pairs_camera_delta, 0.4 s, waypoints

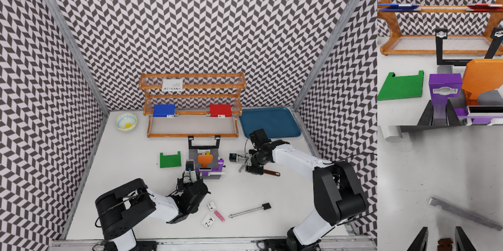R 274 193 910, -14 45 88, 17 -87 47, 36. L 7 189 858, 1 -58 81, 100 -2 -2, 16. Camera 875, -2 -63 -77

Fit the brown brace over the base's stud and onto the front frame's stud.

R: position x=+72 y=+5 z=-8 rotation rx=-10.7 ry=+19.8 rz=-6.8 | L: rotation rx=+0.1 ry=-0.1 rz=-0.1 grip=-16
